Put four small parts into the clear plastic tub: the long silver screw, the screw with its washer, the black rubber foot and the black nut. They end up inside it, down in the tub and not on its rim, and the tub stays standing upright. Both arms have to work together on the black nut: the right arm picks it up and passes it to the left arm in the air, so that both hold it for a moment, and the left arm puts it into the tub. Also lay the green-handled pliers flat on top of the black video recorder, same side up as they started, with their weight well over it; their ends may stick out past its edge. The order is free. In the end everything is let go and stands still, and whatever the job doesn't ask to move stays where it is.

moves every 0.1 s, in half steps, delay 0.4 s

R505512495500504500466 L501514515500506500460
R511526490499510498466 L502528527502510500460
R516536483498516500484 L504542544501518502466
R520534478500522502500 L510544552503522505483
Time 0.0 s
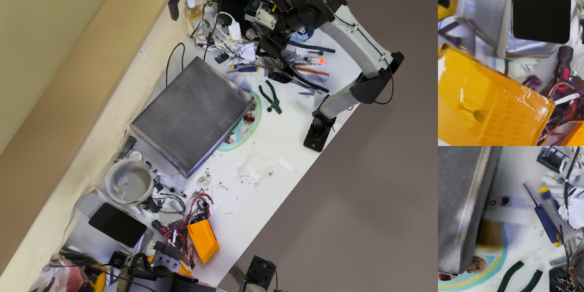C572 R530723405458589519540500591093 L456722245457588522542498591092

R524534477501526502500 L513544557504522507492
R525536479502530500500 L513544557504522507500
R525540483500530500500 L513546557505522505500
R524542485500532500500 L513548557503522505500
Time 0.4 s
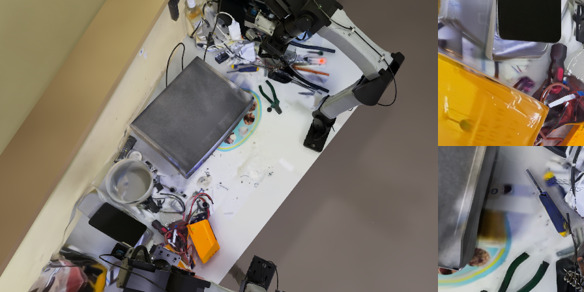C572 R532729403462591517544501590059 L455729250460588524548498588041

R524542485500532500500 L513546557505522505500
R524540485500532500500 L513546557505524505500
R524540485502534500500 L511544556505524505500
R522540485501534502500 L513546559505526505500
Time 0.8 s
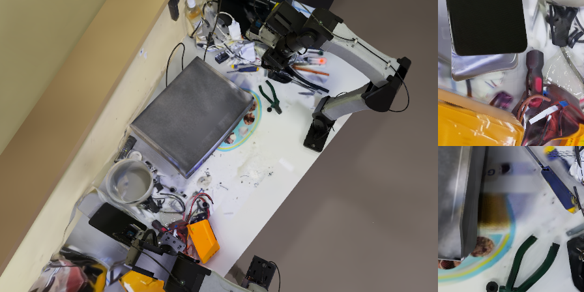C572 R536739397467592521555501584059 L456741260462587530559498580037

R522542487501534502500 L512550560505526503500
R521542489501536502500 L512556560504526501500
R521542489502534500500 L512560562502526499500
R522542487501534502500 L512560562502526499500
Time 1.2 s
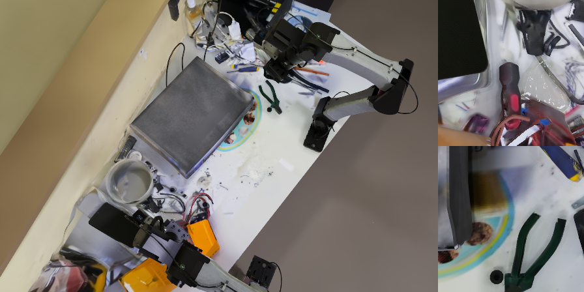C572 R539747394472593523564500577059 L457749269463586535567499574037

R519540488501532502500 L512560560502526500500
R519540488503532503500 L512558560502528500500
R517538490503530503500 L513556557502526500500
R514532491503528505500 L511548550502524500500
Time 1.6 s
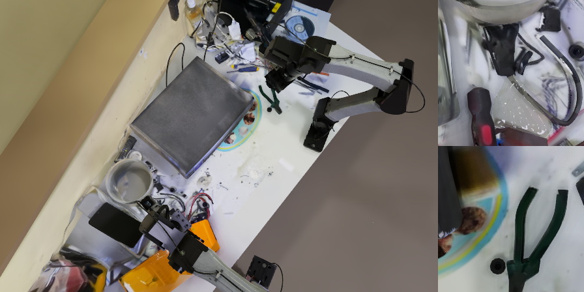C572 R543756390478594525573499568059 L458758278466585541576499565037

R512524495503524505500 L511540542502522499500
R506510499504518507500 L510524529502516499500
R504508501505516505500 L509518525502514500500
R501508502505514505500 L508516527504514501500
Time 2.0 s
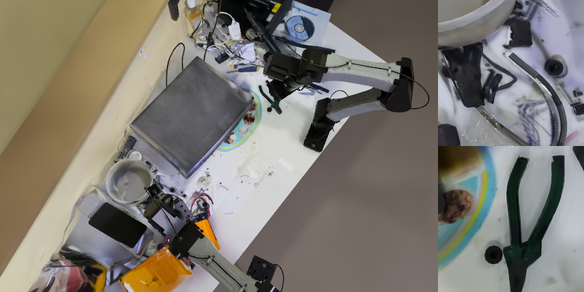C572 R548765386485595526582497557059 L459770288470584545583500555037

R502510500505512505500 L506518526504514501500
R501508502505512505500 L509520521502512499500
R501504502505510505500 L509516521502512499500
R501504502505510505500 L508512520502512500500
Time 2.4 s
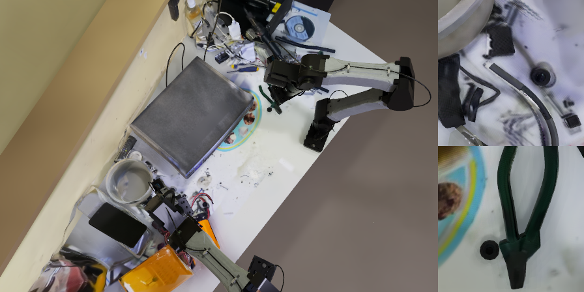C572 R549768384486595527586497552059 L459773292472584547586500550037

R501504502505510505500 L508512520502510500500
R500504502505508505500 L508512520502510500500
R497500503505506505500 L506510516502508499500
R497496505505504505500 L506506510502508499500
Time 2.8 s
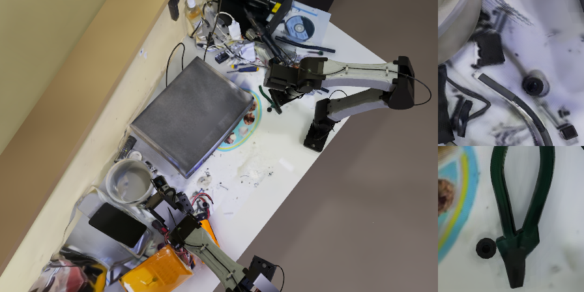C572 R550770383488595528588497548059 L459776294474584548588500547037

R496494507505504505500 L504502509502506499500
R496494507505504503500 L504500509504506501500
R496494507505504503500 L503500507504506501500
R496494507505502503500 L504500507502506500500
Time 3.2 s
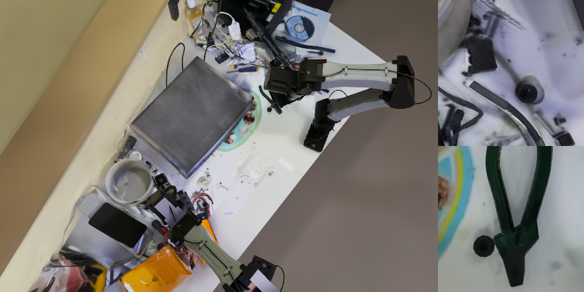C572 R551772383489595528589497546059 L460778296475584548589500546037

R497494505 L505500505
R497496503 L503500505
R498496501
hold
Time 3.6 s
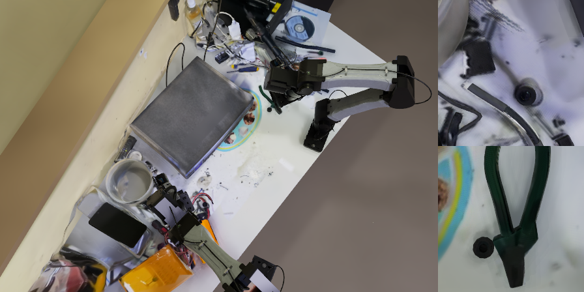C572 R550771383489595529589497545059 L460778296476584549589500545037

hold
hold
hold
R496516507 L496512509
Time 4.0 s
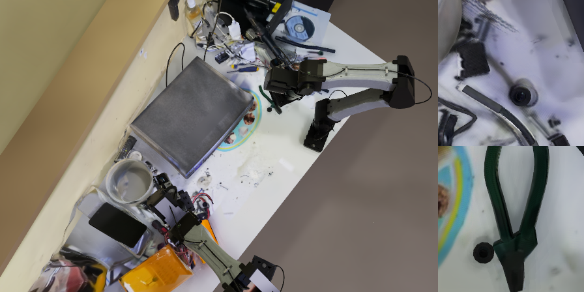C572 R550771384488595530589497545059 L460778296476584550590500543037

R494534515 L494524517
R498558524499502498500 L496542524
R506572528497502493500 L496550526
R506580526496498491500 L494556525497496497500
R507580522495496488500 L491556520497494495500
R510560511495494488500 L491540510497492497500
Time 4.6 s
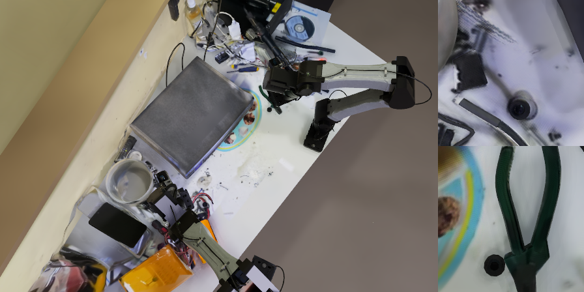C572 R547774386484593532590501543059 L459781300476582551591500541037

R509552504492494490500 L490532508497492497500
R505546505493494494500 L487524509498492500500
R505548505493496494500 L487524509498492500500
R508544502492496492500 L486518509500492502500
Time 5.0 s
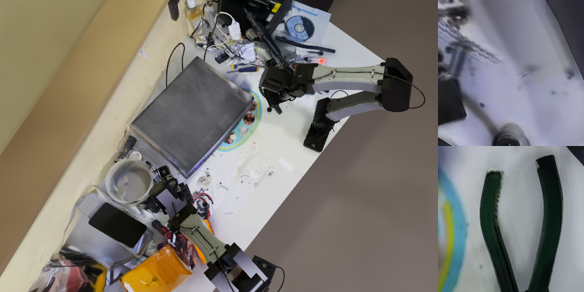C572 R547786391486593533591499542059 L459790305478583551592499540037

R509536498492496492500 L486510509500492502500
R509532496493496494500 L487510503500492502500
R510530494493496496500 L487510501500492500500
R510530492493498494500 L488512499500492502500
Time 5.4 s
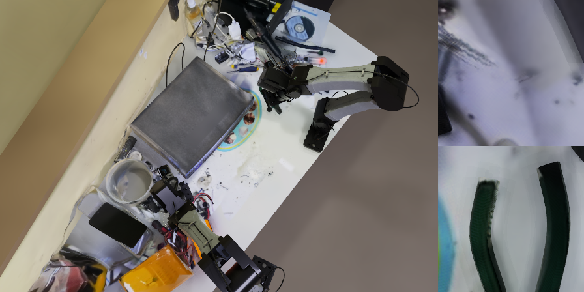C572 R546790393485593533591499542059 L459794307479583551592499540037

R510530492493498494500 L490516498498492500500
R510530492493498494500 L493518494498492500500
R510524492493498494500 L496516493498492500500
R510518492493498494500 L496510493498492500500
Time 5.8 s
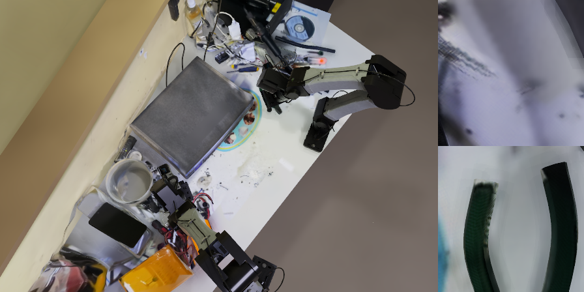C572 R546794393486593533590499543059 L458796308478583552592499540037

R510514494493498496500 L496508491496492499500
R508514494493498496500 L496506491496494499500
R508512494493498496500 L496506491496494499500
R508510494495498497500 L496506493496494499500
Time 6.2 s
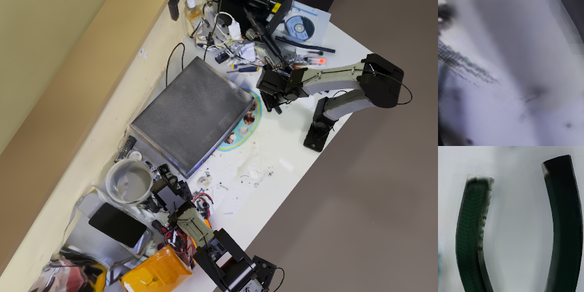C572 R546796393486594533590498543059 L457797308478582552591499540037

R505506497 L497506493496494499500
R502504499 L499504494
hold
hold
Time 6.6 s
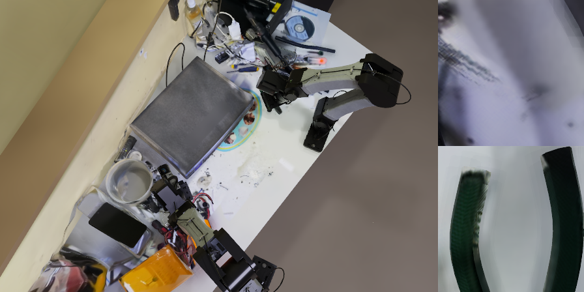C572 R547797393487594531590498543059 L457798308477583551591500541037

hold
hold
R500498500500500500460 L500500500500500498473
R500498500500500500460 L500500500500500498473
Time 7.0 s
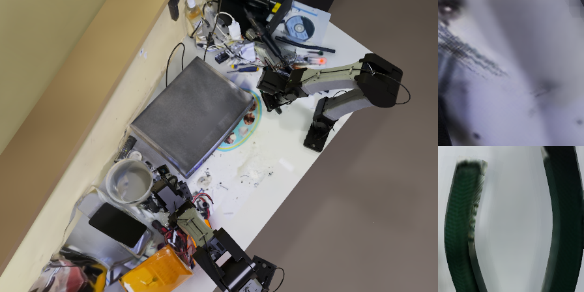C572 R547798392488595530590498544059 L457798308476583550590500543037

R500498502500500500463 L501498502502500499488
R500498502500500500464 L501498502
R500498500500500500464
hold
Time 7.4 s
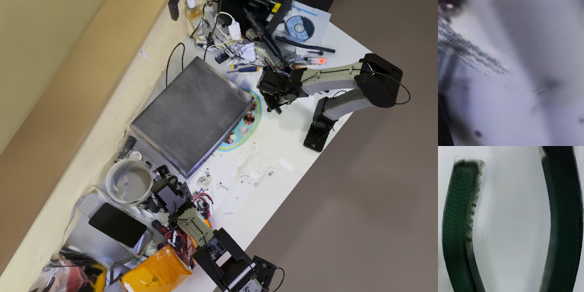C572 R547798392488595530590498544038 L457798307476584549590501544014

L501500502502502499506
hold
L503498503
hold
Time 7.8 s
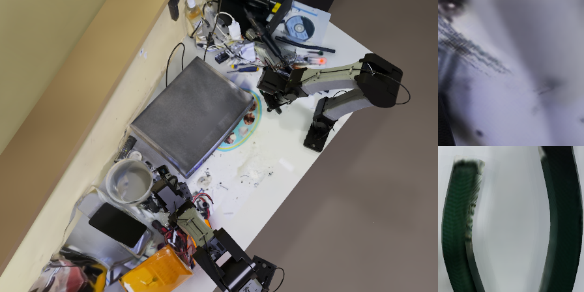C572 R547798393488595530590498544038 L457798307476584549590500544014

hold
hold
hold
R484476506504500509505 L487468509504500507500
R469452511506500516500 L478436522509500513500
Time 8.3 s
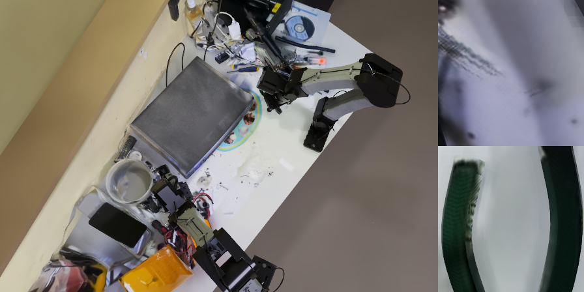C572 R547798393488595530590498544038 L458798308477583551590499543014

R468426507507494514500 L481414518504498507500
R469406499506488510500 L480392516499496504500
R471398491505482505500 L470370524497494505500
R466394488505474503500 L466362529497492505500
R453384489507472506500 L462352532498492508500
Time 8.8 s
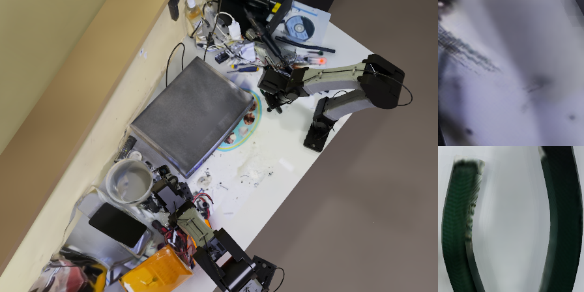C572 R547794393487594530590499544038 L459798306480585548590497543014

R447378489508470510500 L457344535500490510500
R435386487507470512500 L442346536500490510500
R432404484508470510500 L434362536498490510500
R423432480505464505500 L421418530502488511500
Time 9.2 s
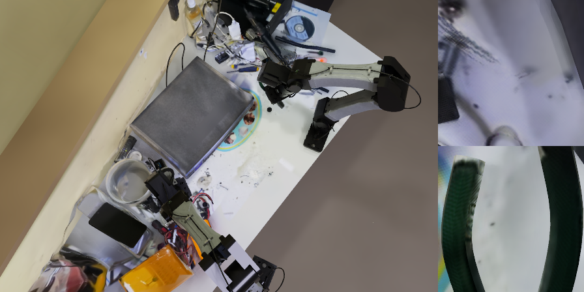C572 R545778391487595529585496552038 L458783307486591539589495545014

R419452477501462502500 L412464524507488512500
R415472476500460500500 L413504510501486506500
R412486471500458500500 L410520505497486505500
R408498470500460500500 L418530507493488504500
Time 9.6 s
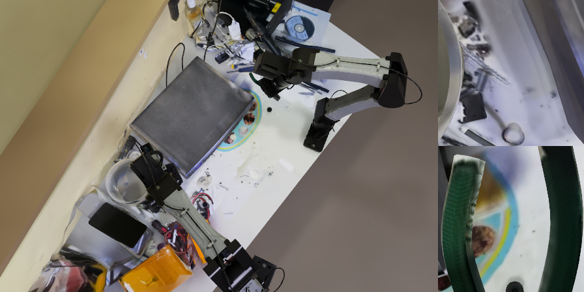C572 R535762389478593529577498564038 L452762313484591538588496547014

R405504469500464502500 L425536505493490503500
R407508470499464504500 L427538505493492503500
R407512470499464504500 L427540503493492504500
R408516470500464502500 L427542503493492504500
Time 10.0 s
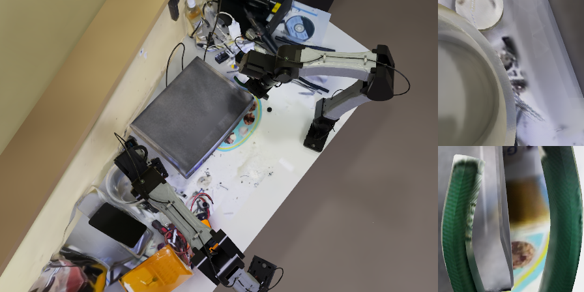C572 R523760385476594524564497577038 L440768315483592535585496552014

R411520469498464501500 L431542504491492504500
R436512475500472502500 L444522501493494504500
R444512476499476504500 L449518500494494507500
R445512479499478504500 L449512500496494507500
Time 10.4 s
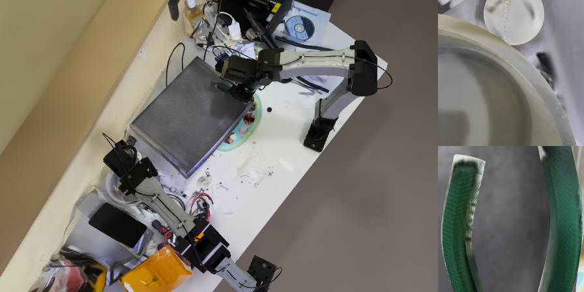C572 R509764382473595518551497586038 L432778317485594531583495555014

R443514478499478504500 L449514500496494507500
R454514479499480504500 L455514498495494505500
R465508483499486506500 L465512494497494505500
R472504487499490506500 L470508495498496508500
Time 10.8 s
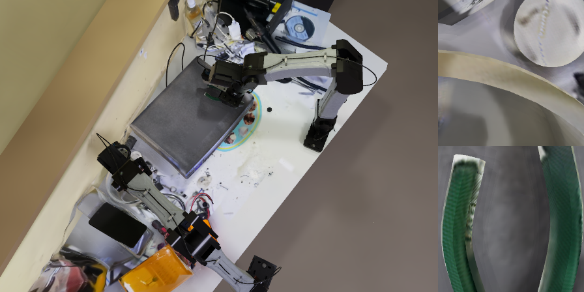C572 R501768379473595515541498591038 L427785318486595527582496557014

R478506489499492506500 L474504496500496510500
R482510490499494504500 L477510494500496508500
R486512490499494504500 L484518488497498505500
R490518489 L487520487
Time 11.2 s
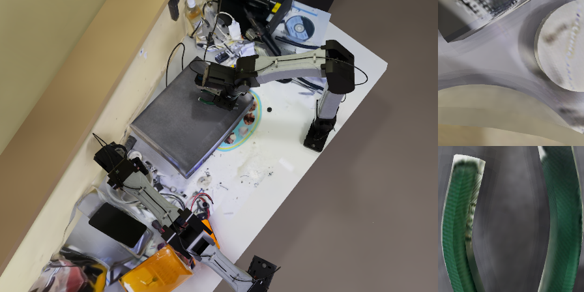C572 R498771378473595513536498593038 L424789318487596525582496558014

R495522488 L487518487497496503500
R498524489499496498500 L486512489497496503500
R498520489 L487506487495496503500
R496516489 L484500488497498505500
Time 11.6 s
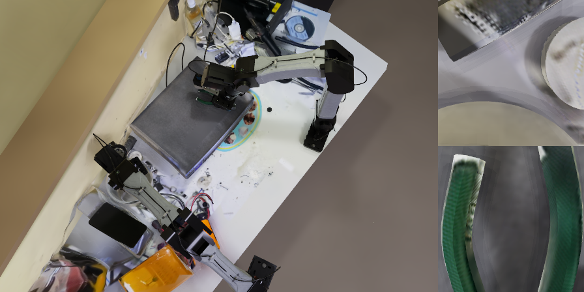C572 R496771378470594512535499594038 L423791319485595526582497558014

R498516489 L484500488497498505500
R498516489 L486502489497496503500
R498516489 L486500489497496503500
R498514489 L486500490
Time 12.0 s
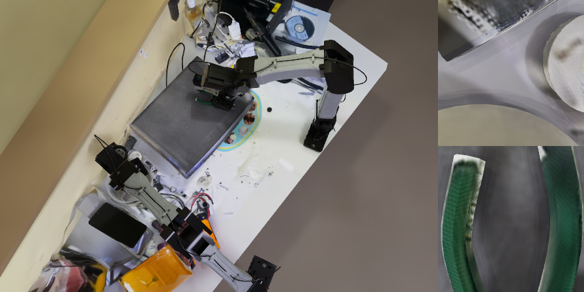C572 R496772378470595512535499594038 L423792319485595526582497558014

R499508494 L489500493
R499502498 L494500499
hold
hold
hold
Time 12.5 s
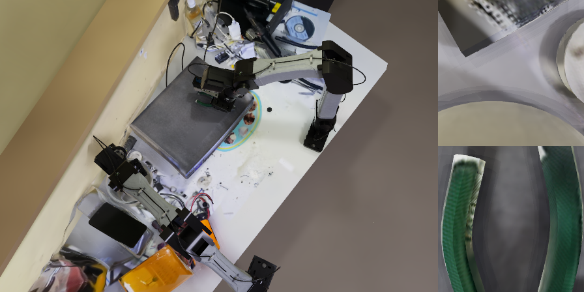C572 R496774377470595512534499594038 L422792317484596525581499559014

hold
hold
L499496504
L497496503
L497496503
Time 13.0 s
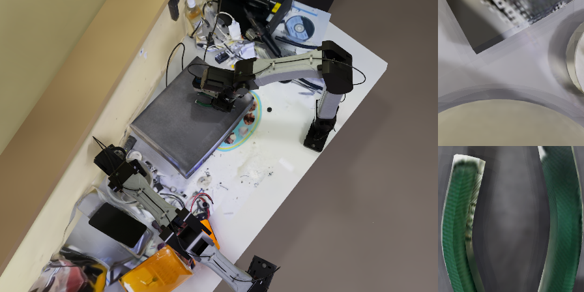C572 R496774377470595512534499594038 L421793317483596524581499559014

L497496503
L500496502
L500496502
hold
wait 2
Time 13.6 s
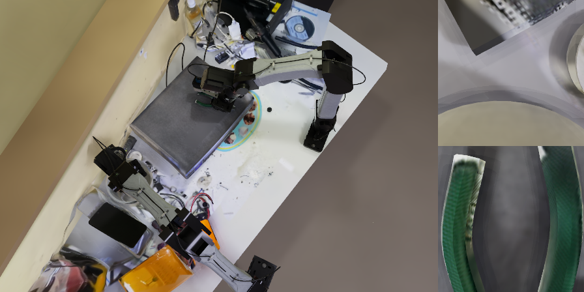C572 R496774377470595512534499594038 L421793317483596524581499559014

hold
hold
hold
R500502498500500498514 L500496500500500500514
R500502498500500498512 L500496500500500500512
R500500500500500500507 L500496502500500502506
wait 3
R492476500501500504500 L495480505503502503500
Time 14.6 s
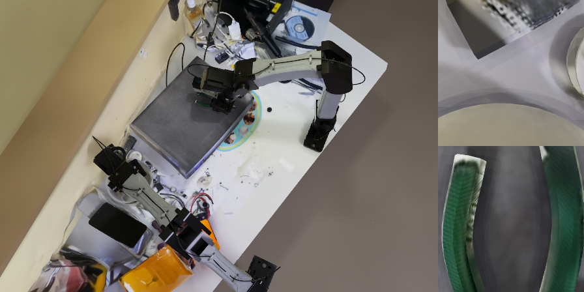C572 R496774377470595512534499594049 L421793317483595524581499559026

R481454502502500511500 L487462511507500506500
R492444498500500508500 L501436504505502505500
R503436497501502506500 L518424492500504500500
R505442497501504506500 L521436489
R507442497502506509500 L517408496505504505500
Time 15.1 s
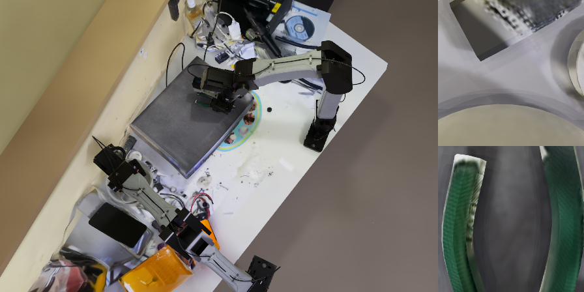C572 R496774377471595512533499594049 L420791318481595526581500559026

R513442497502508509500 L525390491505506505500
R515442499502508511500 L525390491505506505500
R516440500503512513500 L526384496508508510500
R523440499503514515500 L536388496508508508500
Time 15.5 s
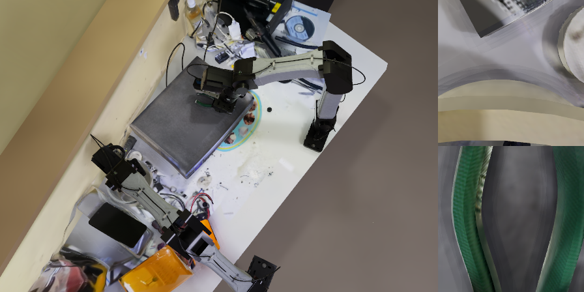C572 R498772376475596511532498595049 L423787316485596522581499559026

R522446501503512513500 L535406498506508508500
R532458505505516512500 L546416497506506508500
R544470506506518510500 L559426494505504505500
R554478507506520508500 L579446486503496503500
